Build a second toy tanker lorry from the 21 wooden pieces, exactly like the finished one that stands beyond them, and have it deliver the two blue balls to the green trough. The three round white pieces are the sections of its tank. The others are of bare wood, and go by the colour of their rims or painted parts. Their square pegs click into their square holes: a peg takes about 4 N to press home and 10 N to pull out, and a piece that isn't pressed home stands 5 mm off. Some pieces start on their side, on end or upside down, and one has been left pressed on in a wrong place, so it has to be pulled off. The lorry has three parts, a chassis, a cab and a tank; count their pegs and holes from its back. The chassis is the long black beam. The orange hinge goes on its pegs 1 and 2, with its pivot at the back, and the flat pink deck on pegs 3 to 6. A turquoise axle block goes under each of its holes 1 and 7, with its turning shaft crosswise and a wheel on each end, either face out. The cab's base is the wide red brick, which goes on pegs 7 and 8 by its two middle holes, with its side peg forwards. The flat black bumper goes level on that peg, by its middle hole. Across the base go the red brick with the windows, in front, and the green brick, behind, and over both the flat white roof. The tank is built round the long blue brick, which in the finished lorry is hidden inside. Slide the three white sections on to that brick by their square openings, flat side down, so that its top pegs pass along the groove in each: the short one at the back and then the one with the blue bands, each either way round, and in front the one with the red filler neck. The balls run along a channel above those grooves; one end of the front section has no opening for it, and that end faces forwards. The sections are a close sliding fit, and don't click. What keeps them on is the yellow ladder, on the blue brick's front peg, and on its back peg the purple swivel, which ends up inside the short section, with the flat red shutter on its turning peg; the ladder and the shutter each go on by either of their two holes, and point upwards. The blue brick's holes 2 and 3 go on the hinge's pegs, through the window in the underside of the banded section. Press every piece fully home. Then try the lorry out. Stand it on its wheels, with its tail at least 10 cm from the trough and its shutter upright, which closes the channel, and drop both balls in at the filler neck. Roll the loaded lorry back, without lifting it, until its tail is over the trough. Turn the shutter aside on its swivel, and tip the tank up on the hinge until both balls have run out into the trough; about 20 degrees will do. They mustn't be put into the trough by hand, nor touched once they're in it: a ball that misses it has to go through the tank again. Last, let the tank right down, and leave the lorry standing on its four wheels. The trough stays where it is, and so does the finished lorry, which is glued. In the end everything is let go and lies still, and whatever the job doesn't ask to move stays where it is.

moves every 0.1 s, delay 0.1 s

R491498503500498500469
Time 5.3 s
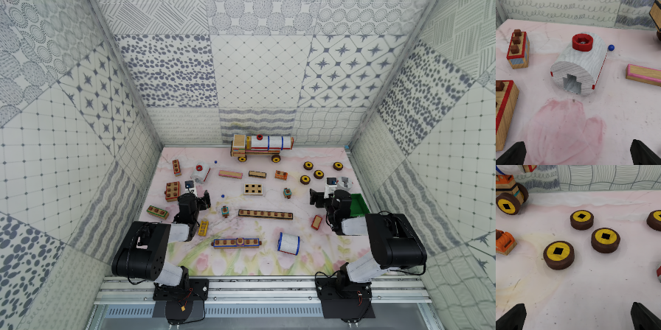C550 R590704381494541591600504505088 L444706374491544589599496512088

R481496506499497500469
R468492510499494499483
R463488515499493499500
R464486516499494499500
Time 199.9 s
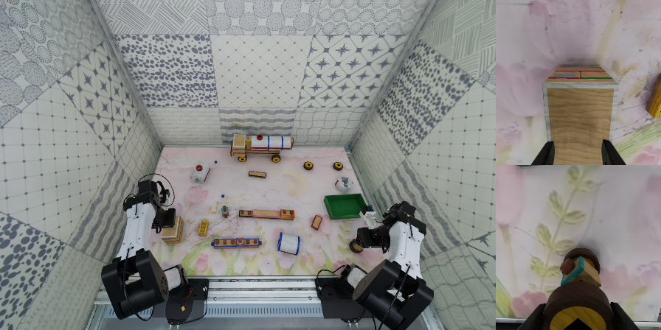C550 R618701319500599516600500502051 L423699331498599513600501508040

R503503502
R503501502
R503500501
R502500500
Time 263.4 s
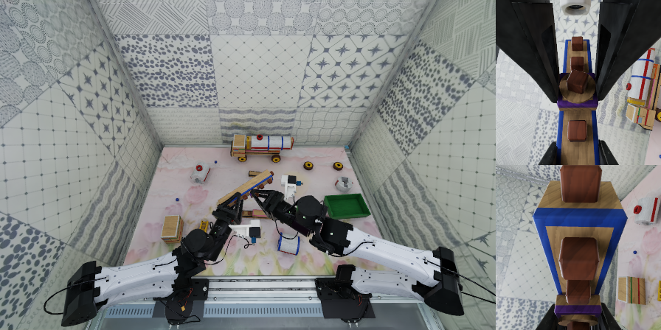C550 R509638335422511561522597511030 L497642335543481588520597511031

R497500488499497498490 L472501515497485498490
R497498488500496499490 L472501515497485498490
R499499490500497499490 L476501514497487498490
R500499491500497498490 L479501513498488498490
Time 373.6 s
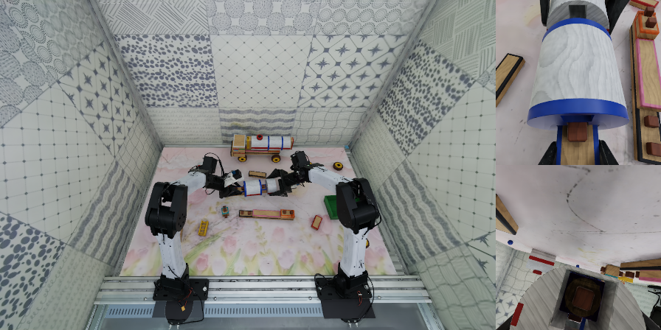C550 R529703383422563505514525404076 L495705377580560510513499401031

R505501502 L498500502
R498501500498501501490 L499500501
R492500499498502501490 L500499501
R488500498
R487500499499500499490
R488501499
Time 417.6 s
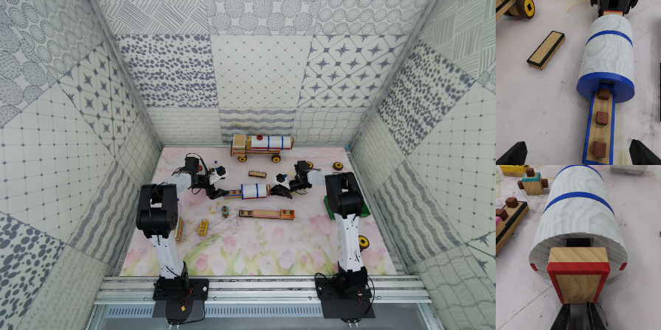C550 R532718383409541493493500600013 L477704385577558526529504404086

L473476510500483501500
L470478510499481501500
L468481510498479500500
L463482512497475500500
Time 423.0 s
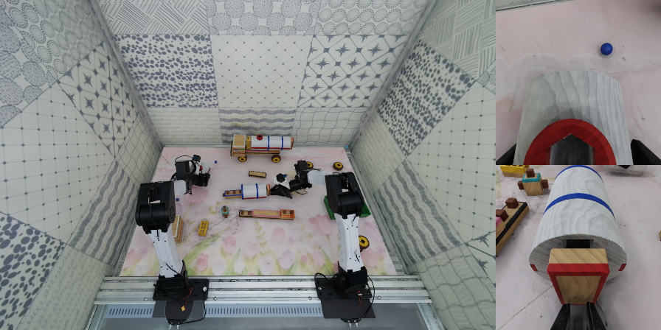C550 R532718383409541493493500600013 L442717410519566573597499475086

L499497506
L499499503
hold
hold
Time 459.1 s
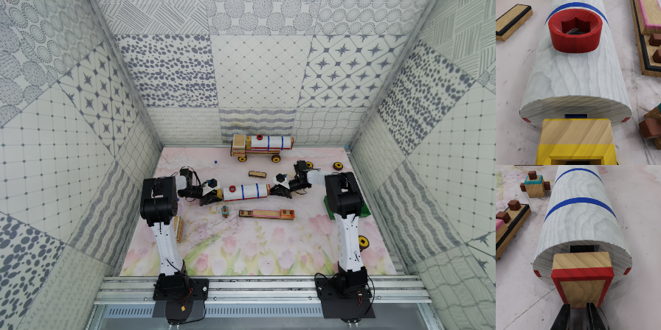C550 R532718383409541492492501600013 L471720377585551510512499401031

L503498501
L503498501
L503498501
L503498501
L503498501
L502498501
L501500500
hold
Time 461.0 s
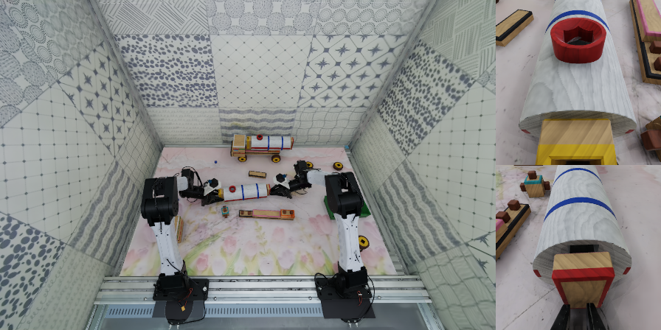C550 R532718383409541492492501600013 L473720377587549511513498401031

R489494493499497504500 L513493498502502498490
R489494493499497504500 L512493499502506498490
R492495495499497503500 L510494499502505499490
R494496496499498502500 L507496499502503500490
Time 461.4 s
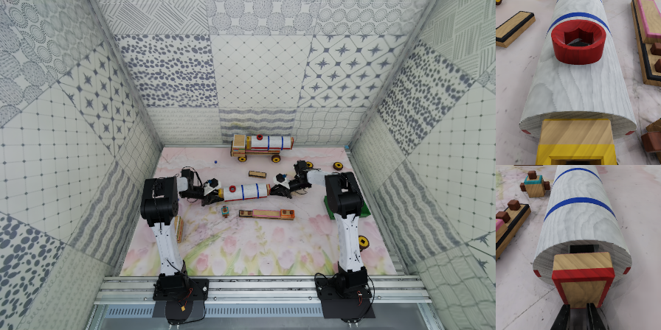C550 R532718383409541492492501600013 L473720377587548511514499401031

R497497498500499502500 L505498498501501501490
R499499499500500501500 L503499499501500501490
R501500501 L501500499501499502490
hold
L502499499
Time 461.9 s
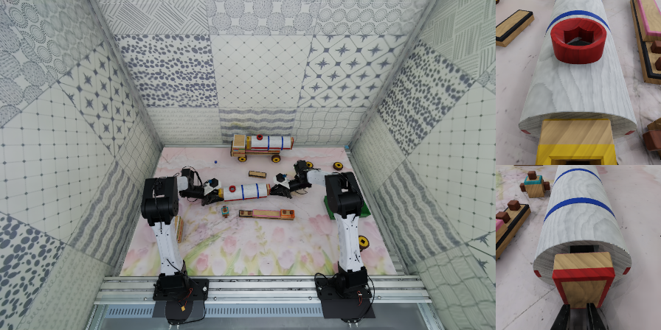C550 R532718383409541492492501600013 L473720377587549511513499401031

L502499499
L502499499
L502499499
L502499499
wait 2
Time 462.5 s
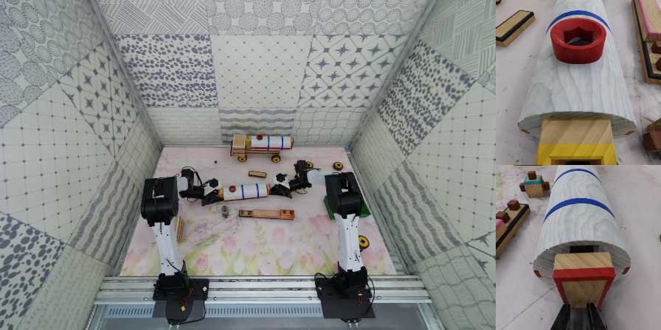C550 R532717383409541493492500600013 L473720377586549512514499401031

hold
hold
hold
hold
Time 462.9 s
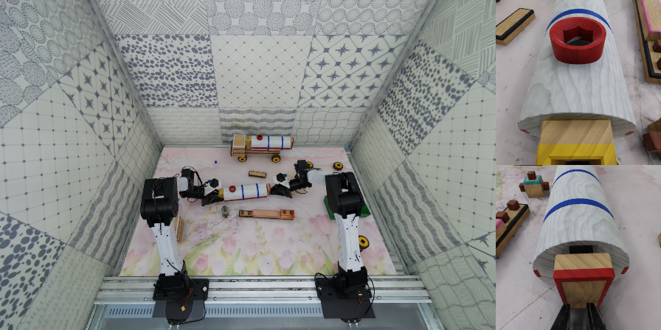C550 R532717383409541493492500600013 L473720377586550512514500401031

hold
hold
L500500500
R500500499
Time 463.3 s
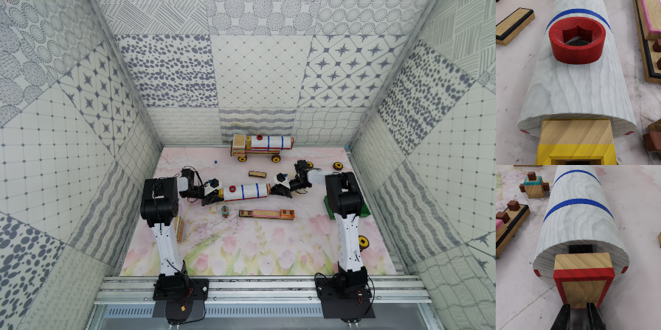C550 R532717383409540493492500600013 L473720377585551512514500401031

L499500500500500500525
L499500500500500500525
L499500500500500500522
R501503500 L495500502
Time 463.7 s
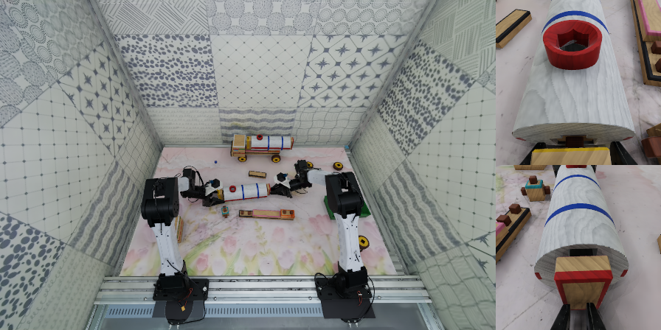C550 R532716383408538492492500600013 L474720377586551511513500401054

R501504500 L494500502
R501504500 L494500502
R501504500 L495500502
R501504500 L496500501
R501504500 L496500501
R501503500 L497500501
R501503500 L498500501
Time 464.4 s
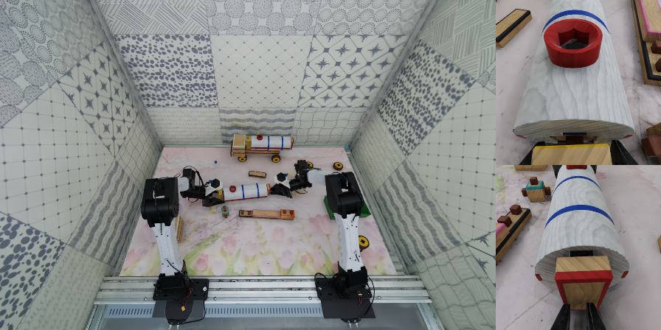C550 R532716383408538492492500600013 L474720377586551511513500401054

R501502500
R501502500
hold
hold
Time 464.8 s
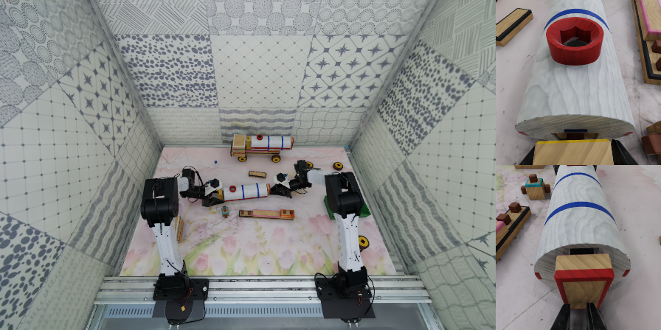C550 R532717383408539492492500600013 L474720377585551512514500401054

hold
hold
L495492500501499500500
L490483500503497500500
L484471499505496500500
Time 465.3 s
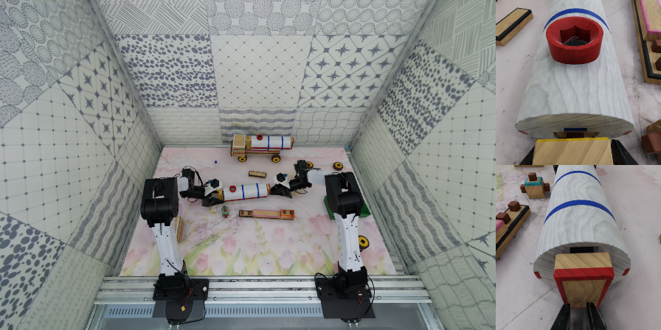C550 R532717383409540492492500600013 L473720377585551512514500401054

L480462497507495501500
L482472495504498499500
L484488493500500497500
L490510493496503496500
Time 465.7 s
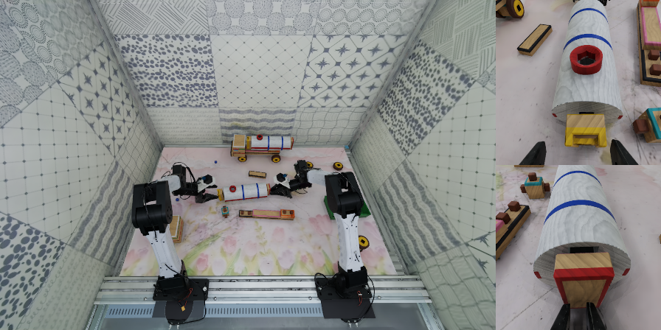C550 R532717383409540492492500600013 L466709378584550520519507402054

L495519495495504495500
L499525496495504494500
L500522495496504495500
L500517497497503495500
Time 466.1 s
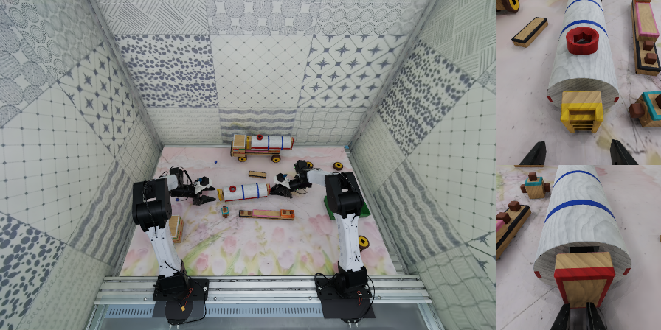C550 R532717383409540492492501600013 L463714376586548516517503401054

L500510499498502496500
L504509499498501496464
L507509499497501496464
L509510499497501496481
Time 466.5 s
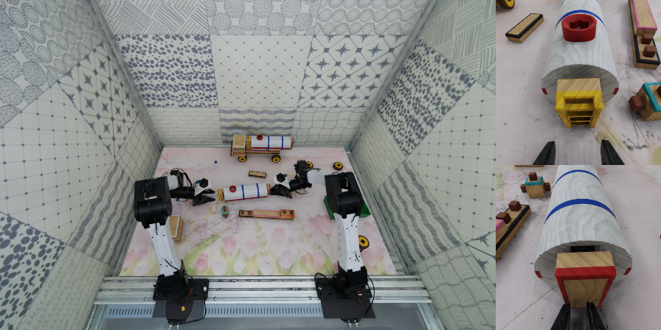C550 R532717383409540492492501600013 L463717376587547515515503401029

L510512499497502496500
L509511500497502496500
L509509500497502497500
L508506500498501497500
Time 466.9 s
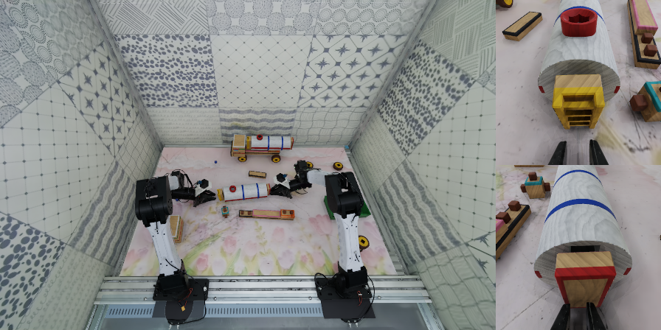C550 R532717383409540492492500600013 L464719376588545513515501401019

L507504499
L506504499
L506505499
L506505498498501498500
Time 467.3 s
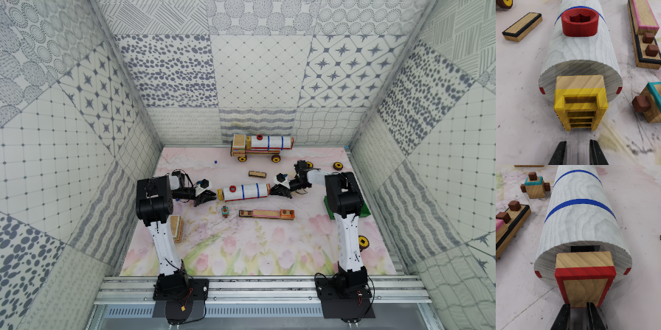C550 R532717383409540492492500600013 L464719376588545514514502401019

L505505498
L503504499
L501502500
hold
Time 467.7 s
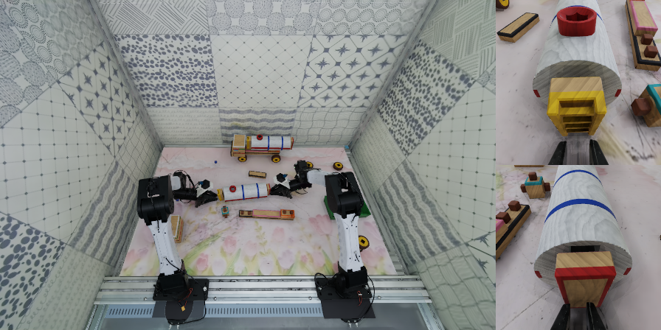C550 R532717383409540492492500600013 L465720376589544512513500401019

hold
hold
L505500501
L511500502
R496497498500499501500 L514498501500501499500
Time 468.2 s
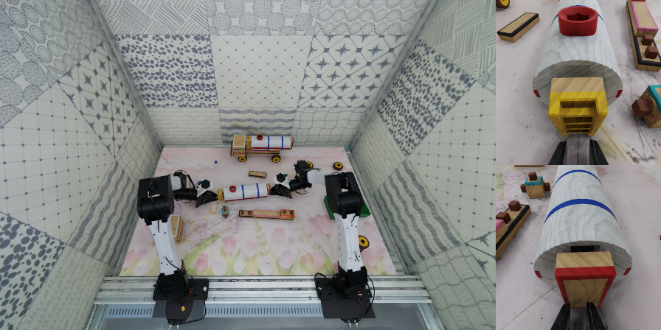C550 R532717383409540492492500600013 L467720377589544512513500401019

R492495496500498502500 L513496498500501497500
R488493494500497503500 L511494496500501496500
R484491492501496505500 L514492495501502495500
R485491492501496505500 L514492496501503496500
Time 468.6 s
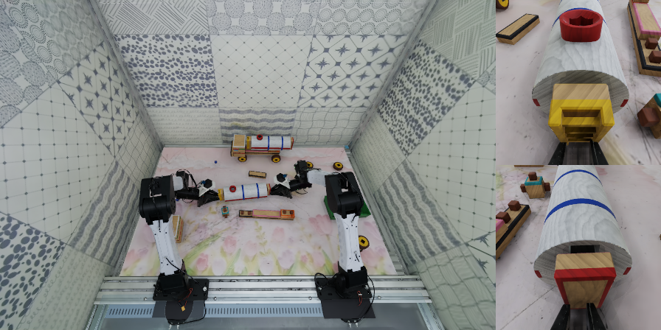C550 R532718383409540492492500600013 L468720377589543512514499401019

R485492492500496504500 L513492496501503496500
R490494495500497502500 L508494496501502498500
R494495497500498501500 L504496497501501499500
R496497498500499500500 L502497497501501500500
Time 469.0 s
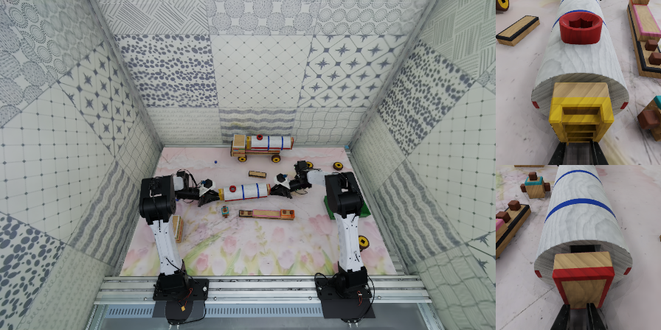C550 R532718383408539492492500600013 L468720377590543512514499401019

R497497499 L499498497
R498497499 L497498497501501501500
R498498499 L494498497
R499498500500500499500 L493499497
R500498501 L491499497500500501500
L492501497
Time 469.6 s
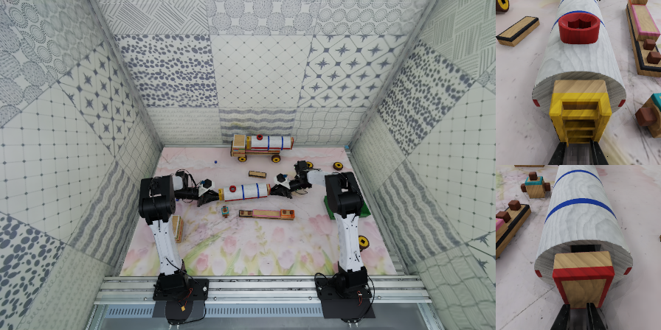C550 R532718383408539492492500600013 L468720377590543512513500401019

L492501497
L494501498
L495501499
L496501499
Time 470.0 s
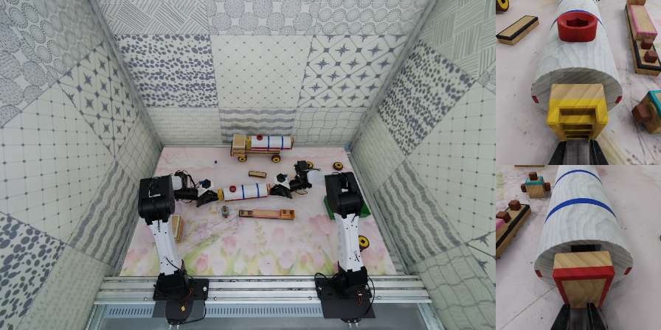C550 R532718383408539492492500600013 L467719376590542512513499401019

L495501499
R500498502 L496501499
R499498502 L497501500
R499498502
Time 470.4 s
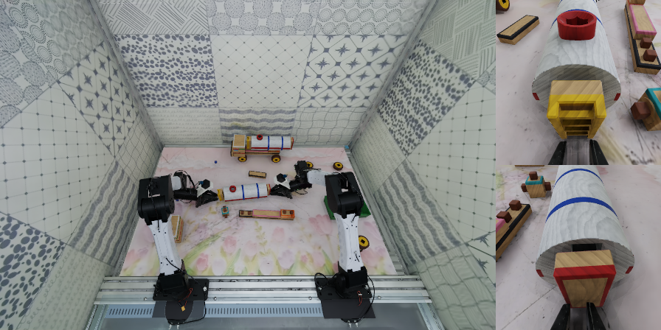C550 R532718383409540492492501600013 L466719376590542512514499401019

hold
hold
L500502499
L500502499
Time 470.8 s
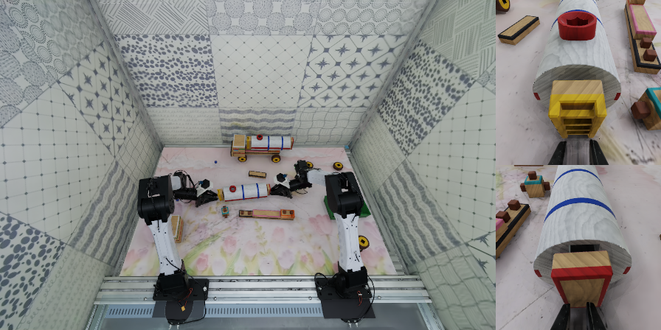C550 R532718383409540492492500600013 L466719376590543512513499401019

hold
hold
hold
hold
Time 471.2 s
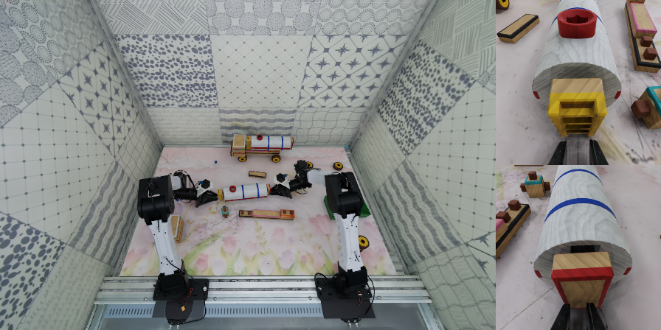C550 R532718383409540492492500600013 L466720376589543512513499401019

L506501501
L511501502
R495497498500499502500 L515499501500501499500
R490494495500497503500 L517496498500502497500
R485492492500496505500 L517492498500503496500
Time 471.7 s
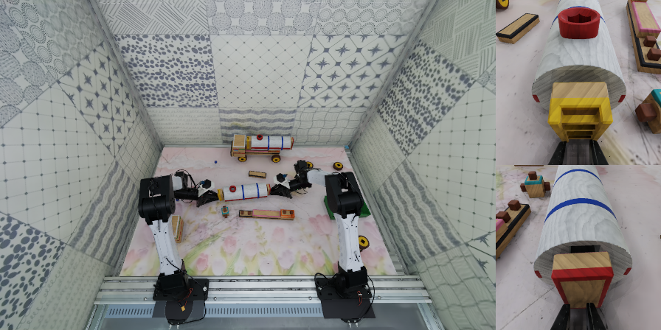C550 R532718383409540492492500600013 L468720377589543512513499401019

R481490489500495506500 L519490497501503494500
R481490490500495506500 L518490497501503494500
R482490489499495506500 L518490497501503494500
R488493492499497504500 L513492497501502496500
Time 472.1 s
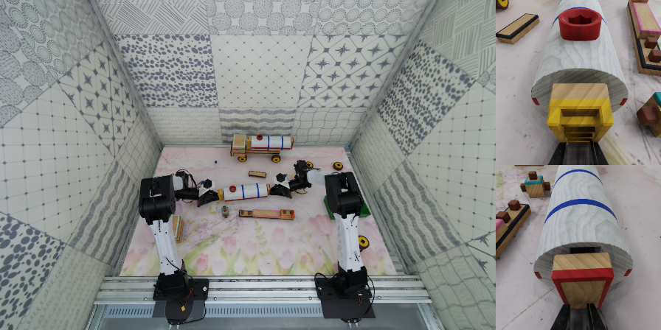C550 R532718383409540492491500600013 L468720377589543512514499401019

R493495495499498503500 L509494498501502498500
R496497496499499502500 L506496498501501499500
R496497496 L506496498
R497497497 L503496498
R498498498499499501500 L500497498
R499498499 L497497498501501500500
R500499499500500501500 L495498498
R501500499 L494498499
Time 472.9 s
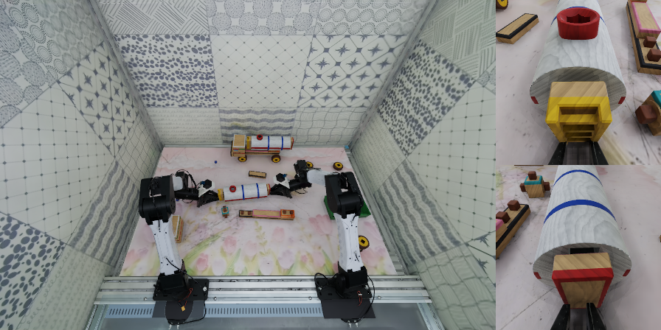C550 R532717383409540492491500600013 L468720376589543512513499401019

R501501499499501500500 L493498500500500500500
R501501498 L494499500
R501501498 L497499500
R501501498
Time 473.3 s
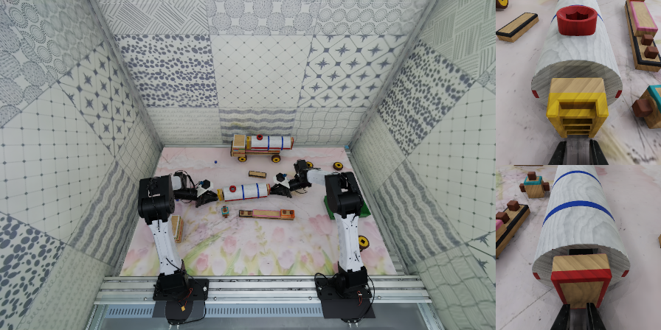C550 R532717383409540493491499600013 L466720376589543511513499401019

R501502497
R502502497
R501502497
R501502498
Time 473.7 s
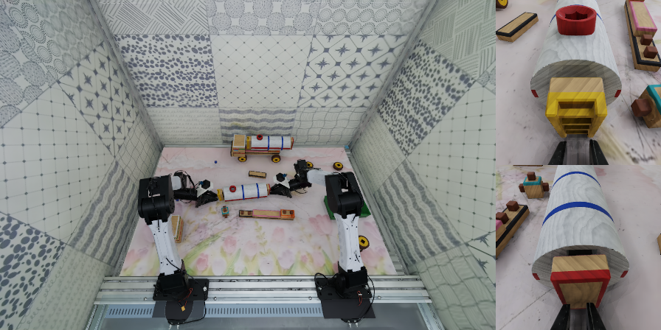C550 R532717383409540493492499600013 L466720376589543511513499401019

hold
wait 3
L505500501
L511500501
R494497497500498502500 L516497500500501499500
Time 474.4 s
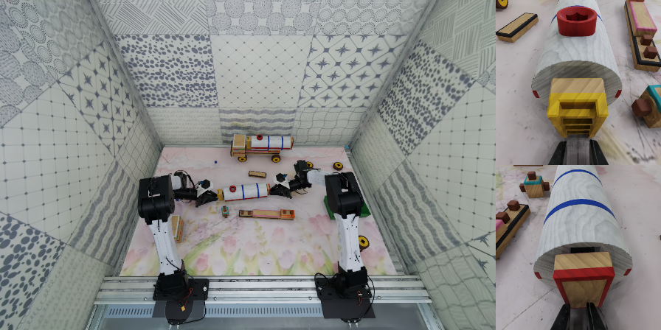C550 R532717383409540493492500600013 L466720376589543511513499401019

R488494493500496504500 L519494498500502496500
R482491490500494506500 L521491496500503494500
R477488487500493508500 L523488495501503493500
R477488488500493508500 L522488495501503493500
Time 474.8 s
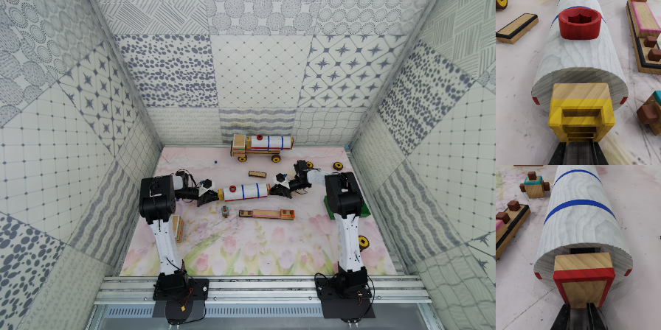C550 R532717383409540493492500600013 L468720377589543511513499401019

R478488488500493508500 L521488494501503493500
R485491491500495506500 L515491496501503496500
R490494494500496504500 L511493496501502498500
R494496496500498503500 L508495497501501499500
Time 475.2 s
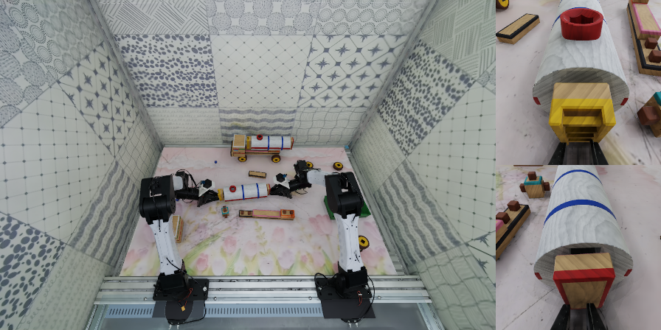C550 R532717383409540493492500600013 L468720377590543512514499401019

R494496497500498503500 L507496497
R496497498 L503496497
R497498498500499502500 L501497497501501500500
R498498499 L498497497
R499499499500499501500 L496498497501500501500
R500499500 L495498497
R501500501500500500500 L492499498
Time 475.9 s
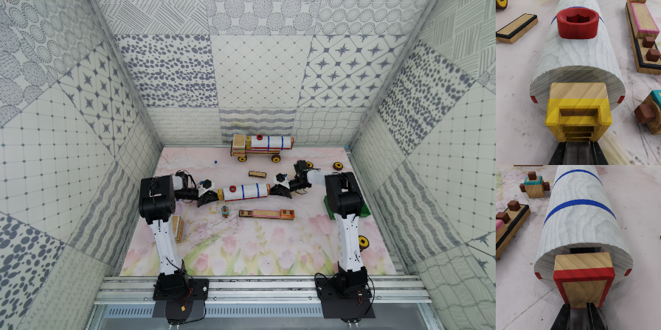C550 R532717383409540493492500600013 L467720376590543511513499401019

L494498499
L497498500
hold
hold
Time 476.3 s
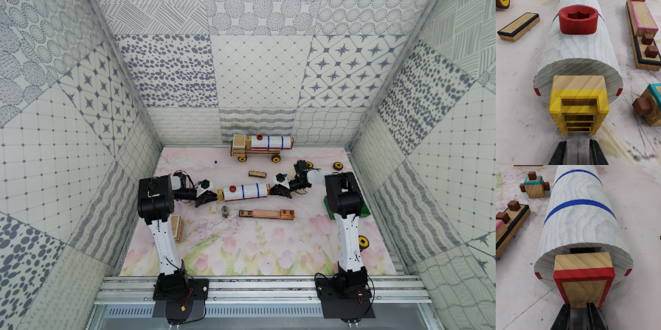C550 R532717383409540493492500600013 L465720376589543512513500401019

hold
L501495499
L502490500
L507491501
L512491502
R492496497501497503500 L517487502501501498500
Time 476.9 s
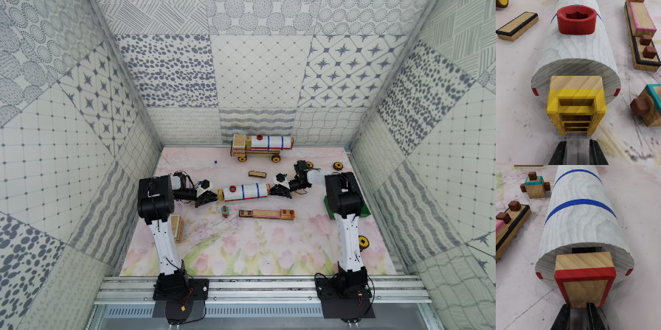C550 R532717383409540492492501600013 L466720376589543511513498401019

R485493492501495505500 L522484500502502496500
R479490488501493508500 L523480498502503493500
R472487484500492510500 L526476496503504490500
R472487485500492510500 L525477496503504490500
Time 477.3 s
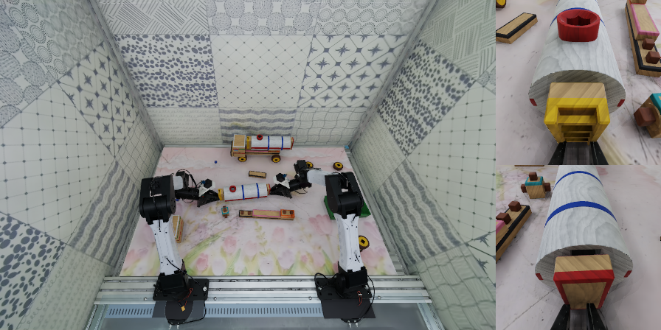C550 R531717383409540492491500600013 L469720376590543510513497401019

R474487486500492510500 L523477496503504491500
R474487486499493509500 L522477496503503491500
R474488486499493509500 L522477496503503491500
R482491490500495507500 L516481497503502494500
R488494493499497505500 L511484498503502496500
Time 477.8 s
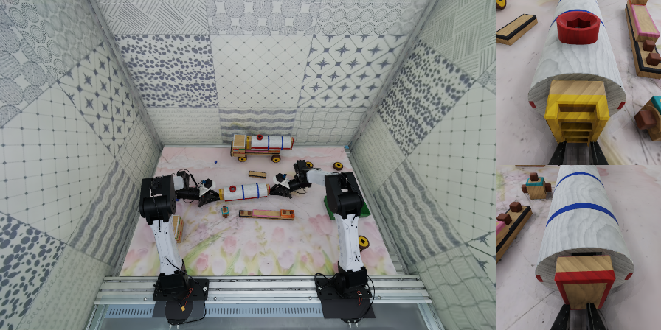C550 R531717382409540492491500600013 L469720376590543511513497401019

R492497495499498504500 L507486499503501497500
R495498496499499503500 L505487499503501498500
R496499497 L501488499502500499500
R497499498500499502500 L498489499
R498500499 L496490499
R500500500500500501500 L494490499503500500500
R501501501 L492491501
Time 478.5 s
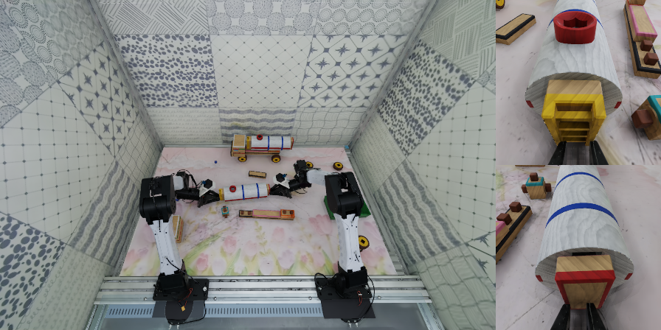C550 R531717383409540492491500600013 L468720376590543510513497401019

R502502501500501500500 L491492502503499501500
R502502501 L492492502503500501500
L496493501
L498493501
